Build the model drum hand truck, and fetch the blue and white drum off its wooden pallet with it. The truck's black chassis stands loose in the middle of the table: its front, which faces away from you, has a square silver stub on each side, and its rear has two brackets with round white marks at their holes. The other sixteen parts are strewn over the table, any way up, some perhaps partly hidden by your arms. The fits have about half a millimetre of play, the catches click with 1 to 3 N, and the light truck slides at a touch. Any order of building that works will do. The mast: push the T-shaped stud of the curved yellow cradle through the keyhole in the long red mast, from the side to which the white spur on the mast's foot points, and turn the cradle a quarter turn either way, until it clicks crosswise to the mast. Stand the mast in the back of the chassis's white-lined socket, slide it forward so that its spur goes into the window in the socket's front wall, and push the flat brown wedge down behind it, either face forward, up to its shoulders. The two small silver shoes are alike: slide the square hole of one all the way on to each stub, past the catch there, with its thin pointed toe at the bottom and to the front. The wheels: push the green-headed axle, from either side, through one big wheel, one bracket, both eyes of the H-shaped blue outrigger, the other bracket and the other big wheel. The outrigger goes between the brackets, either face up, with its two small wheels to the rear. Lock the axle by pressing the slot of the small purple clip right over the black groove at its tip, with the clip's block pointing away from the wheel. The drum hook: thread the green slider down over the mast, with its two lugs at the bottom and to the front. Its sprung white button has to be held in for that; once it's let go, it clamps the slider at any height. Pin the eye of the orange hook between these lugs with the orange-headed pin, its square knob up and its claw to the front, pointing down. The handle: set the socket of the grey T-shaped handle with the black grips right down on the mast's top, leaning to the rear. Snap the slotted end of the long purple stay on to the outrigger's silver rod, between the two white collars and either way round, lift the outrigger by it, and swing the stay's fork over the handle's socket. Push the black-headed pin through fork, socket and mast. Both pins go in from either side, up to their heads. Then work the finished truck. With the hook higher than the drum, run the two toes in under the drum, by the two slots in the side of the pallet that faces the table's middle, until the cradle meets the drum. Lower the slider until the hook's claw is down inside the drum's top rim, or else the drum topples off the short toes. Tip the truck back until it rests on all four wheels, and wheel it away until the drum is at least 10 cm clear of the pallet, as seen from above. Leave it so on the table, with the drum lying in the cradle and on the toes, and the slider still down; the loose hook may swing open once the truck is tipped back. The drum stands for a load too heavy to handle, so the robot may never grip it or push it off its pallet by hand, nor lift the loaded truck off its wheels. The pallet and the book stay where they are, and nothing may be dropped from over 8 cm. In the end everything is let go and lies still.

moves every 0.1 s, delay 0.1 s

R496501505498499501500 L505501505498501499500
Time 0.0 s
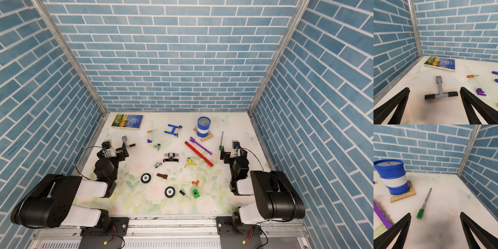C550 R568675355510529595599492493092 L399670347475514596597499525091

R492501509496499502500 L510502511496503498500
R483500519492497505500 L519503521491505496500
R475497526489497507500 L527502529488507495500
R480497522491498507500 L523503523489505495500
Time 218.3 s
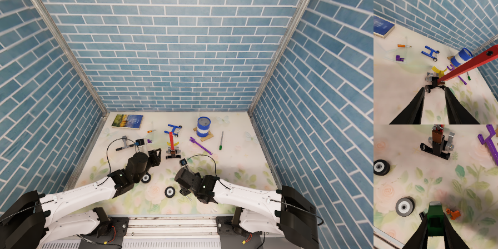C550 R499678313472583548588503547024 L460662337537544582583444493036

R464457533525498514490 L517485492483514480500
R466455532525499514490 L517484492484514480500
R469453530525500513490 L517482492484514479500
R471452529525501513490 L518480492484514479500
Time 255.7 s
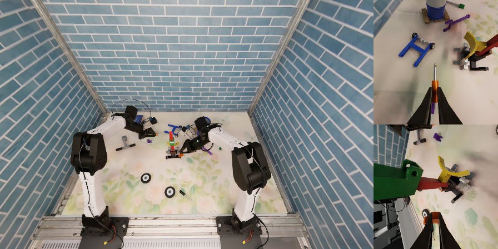C550 R493673348427566484550568554011 L447679377566574512524494403011

R491470526526484519490 L513470486504505497490
R492469524526485519490 L513471485504505497490
R493468524527485519490 L513470485504505496490
R494468523527486519490 L512470485504505496490
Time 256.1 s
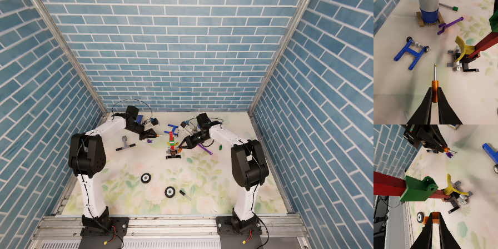C550 R491668353421560487535561571011 L449676374567574509521494402011

R495468523527486519490 L512470485504505496490
R496468522528487518490 L512470484504505496490
R497467522528487518490 L513470483504505496490
R499467521528487518490 L513471483504505496490
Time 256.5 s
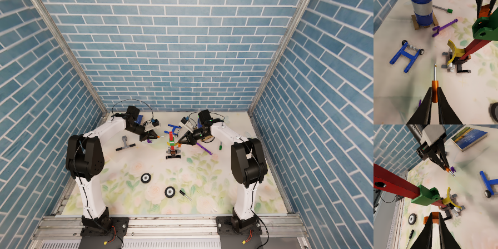C550 R490663358415552489519548586011 L451674369567574508518494402011

R500467521529488518490 L512471484504506496490
R501468519529488518490 L512471484504506496490
R502468518529488517490 L511472483504505496490
R496471516527489516490 L512472481504505495490
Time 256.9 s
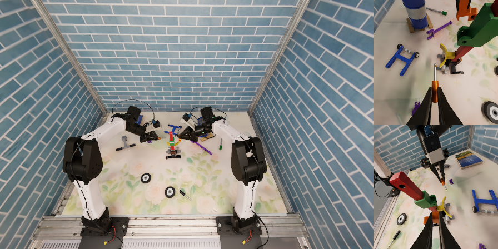C550 R490656364410543492503525597011 L454671365567574505514494401011

R491474514526489515490 L511472481504505495490
R484481509520492513490 L511473485504505495490
R481485508515494510490 L510475488504505495490
R480488505511495508490 L509476490503504495490
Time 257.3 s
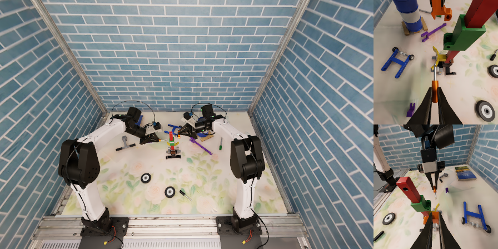C550 R487653367408538494497510599011 L455669361567574504512495401011

R480492501507496507490 L508477491503504495490
R485494502504497506490 L507477492503503495490
R489495502502498505490 L507477492503503495490
R490496503502499505490 L508477493503503495490
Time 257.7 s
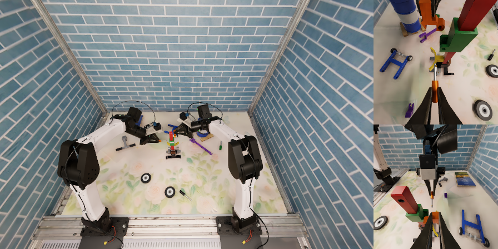C550 R482653367407535493495505600011 L455668360567574503511494401011

R490496501501499504490 L508478493503503495490
R489497500501499504490 L508478493503503495490
R491496501502499503490 L507478494504503495490
R494497502502499503490 L507478495504503495490
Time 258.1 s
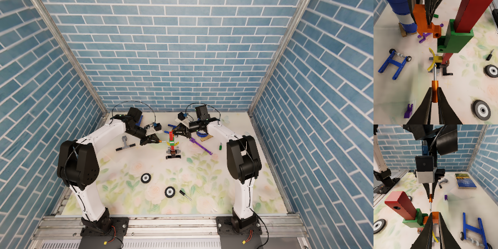C550 R479653366406534492494505600011 L456668359567574503511494401011

R497497503502499503490 L506478495504503495490
R499498504 L506478496504503495490
R499498503 L506478496503503495490
R499497503 L506481497503502495490
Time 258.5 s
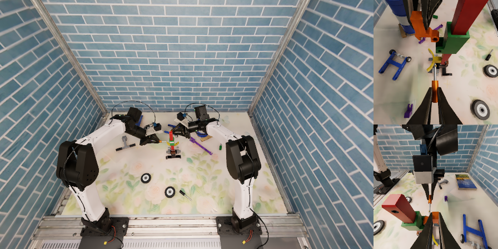C550 R479653367406534493494504600011 L457666358568573503509495401011

R499496502 L505486499502502496490
R500496501 L503492501
R500496500 L502496502
R500497500 L501498502
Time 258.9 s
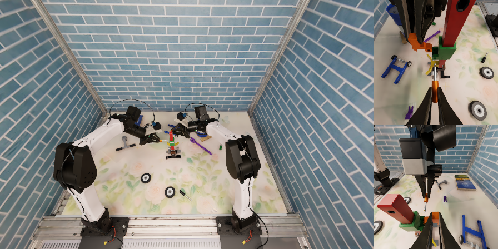C550 R478653367406533493493503600011 L458663358570571503508496400011

R500498500 L500500502
hold
hold
hold
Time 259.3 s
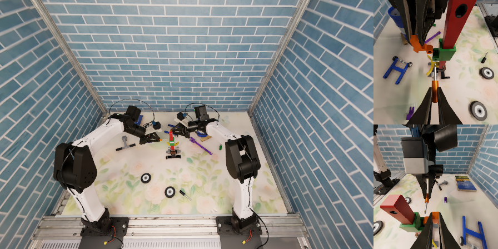C550 R478652367405532492493503600011 L458663358571571503508497400011

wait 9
R500500499
R501501499
R501502498499501499490
R501502498
R501503497
R501504497
R502504497
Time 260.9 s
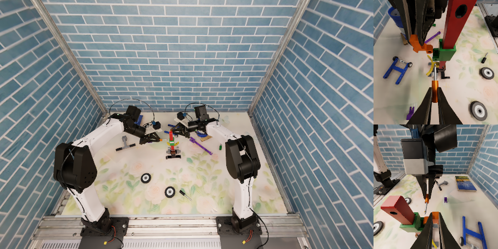C550 R478652367405532492493504600011 L458663358571571503508497400011

R502505497
R502505497
R501505497
R501505497
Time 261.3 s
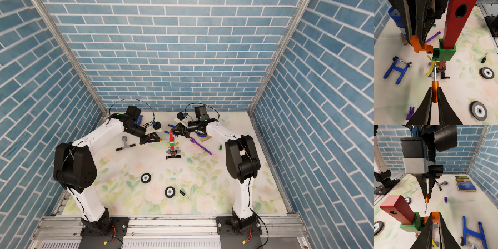C550 R478652367405532492493504600011 L458663358571571503508497400011

R502505497
R502504497
R502504497
R501502498
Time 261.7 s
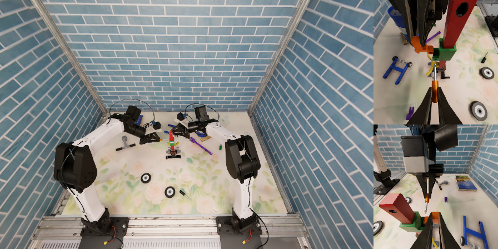C550 R478654366406532492493505600011 L458663358571571503508496400011

hold
R500497500
R500496500
R500496500
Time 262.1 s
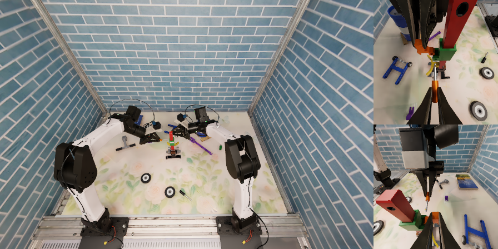C550 R479655366406532492493505600011 L458663358571571503508496400011

R500495499
R500495499
R500495499
R500497499
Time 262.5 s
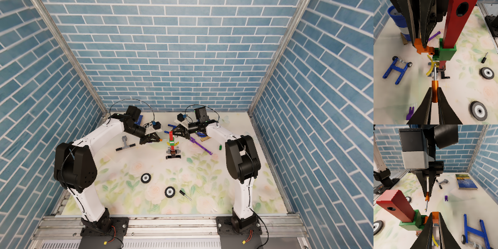C550 R479654366406532493494504600011 L458663358571571503508496400011

hold
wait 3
R499501499
R499501499500499501490
R499501499
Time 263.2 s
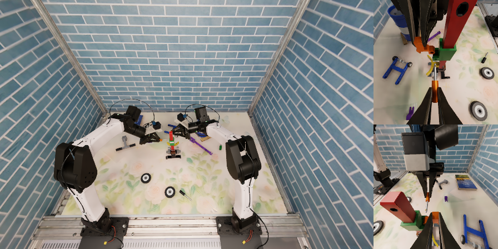C550 R479654366406532493494504600011 L458663358571571503508496400011

R499502499
R499503498
R499503498
R499503498
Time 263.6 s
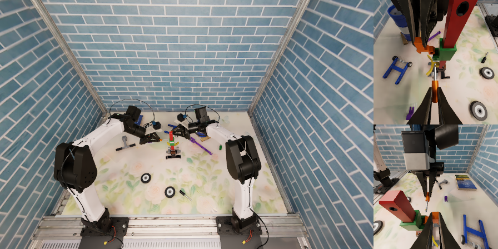C550 R479654366406532493494504600011 L458663358570571503508496400011

R501501499
R502501500
R502501499
R502501499
R501501497
R500501496
R499501497
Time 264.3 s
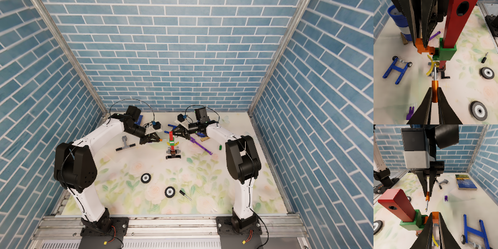C550 R479656366406532493494504600011 L458663358570571503508496400011

R498499498500499500490
R497498499
R497498500
R499499500
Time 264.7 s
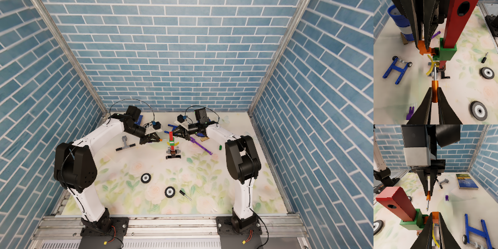C550 R478656365406533492493504600011 L458663358570571503508496400011

R502499501
R501501500
R501504498
R500505498
R501506498
R500504498
R500502499
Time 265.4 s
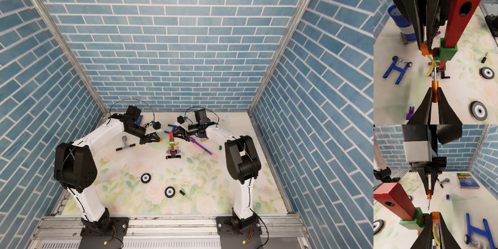C550 R479657364406533492493505600011 L458663358570571503508496400011

R500500499
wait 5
L501499500
L502499499500499500490
L502499499
L503499498
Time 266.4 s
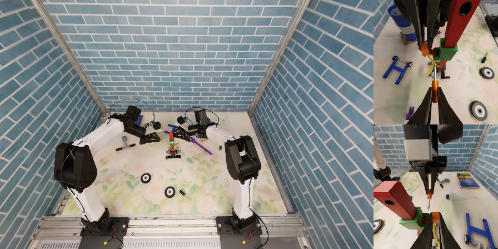C550 R479657364406533492493504600011 L458663358570571503508496400011

L503499498
L504499498
L504499498
L504500498
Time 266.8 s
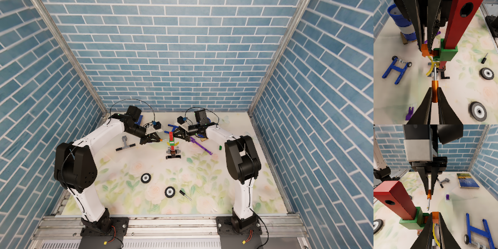C550 R479657364406533492493504600011 L458663358570571503508496400011

L503499498
L503500498
L503500498
L502500498
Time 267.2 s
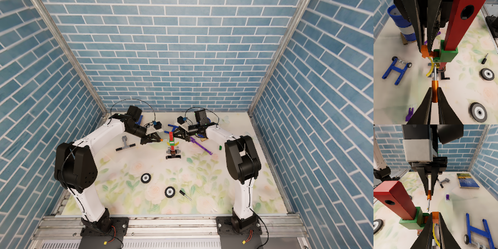C550 R479657364406533492493504600011 L459663358570571503508496400011

L502500498
L501500498
L501500498
L501500498
L501499498
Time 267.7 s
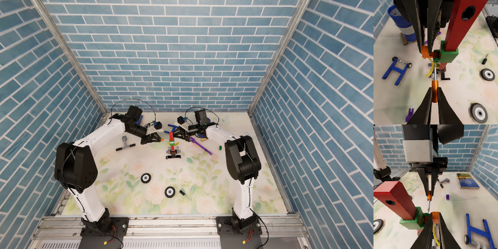C550 R479657364406532492493504600011 L459663358570571503508496400011

L500499498
L500498499
L500497499
L500496500
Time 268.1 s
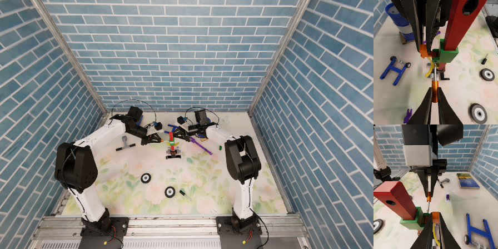C550 R479657364406532492493504600011 L459664358570571503509495400011

L500496500
L500496500
L500497500
hold
hold
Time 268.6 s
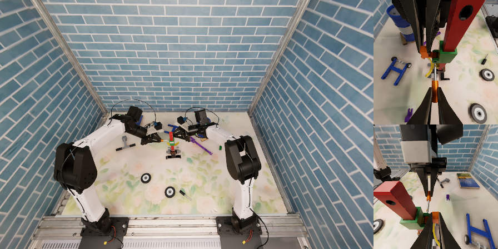C550 R479657364406532492493504600011 L459663358570571503508496400011

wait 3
R500499500 L501499500
hold
hold
L502499500
L502499501
L503499500
L502499501
L502499501
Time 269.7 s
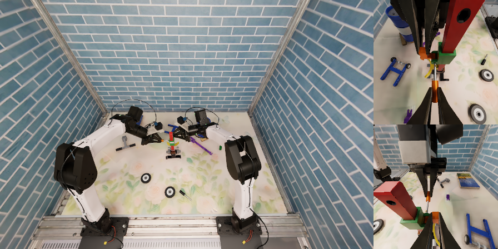C550 R479657364406532492493505600011 L460663357570571503508496400011

L501500501
L501500502
L501500503
L501500503
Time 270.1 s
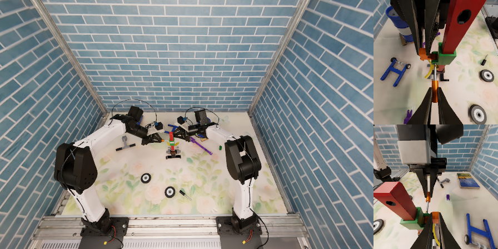C550 R479657364406532492493505600011 L460663357570571503508496400011

L501499503
L501498503
L501497503
L502497502
L502498501
L502500500
L501501501
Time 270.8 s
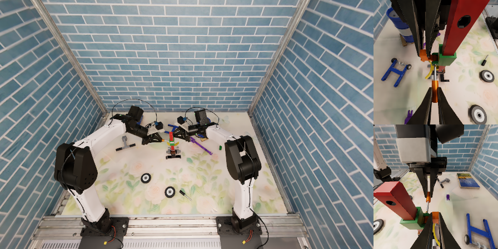C550 R479657364406532492493505600011 L461663358570571503508496400011

L502501501
L503501501
R499500500 L504500501
L505500501
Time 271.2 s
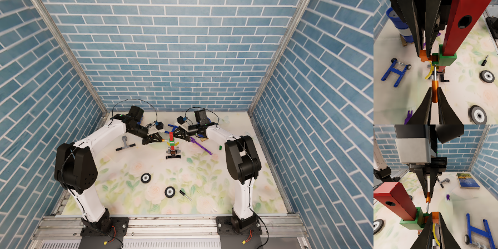C550 R479657364406532492493505600011 L461663358570571503509496400011

L505500501
R499499500 L505499501
R499499500 L507499501
R498499500500499501490 L507499501500501498490
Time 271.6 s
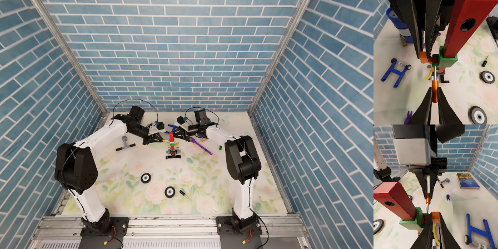C550 R479657364406532492493505600011 L462663358570571504509496400011

R499499500 L508499502
L510499502
L512499502
L514499502
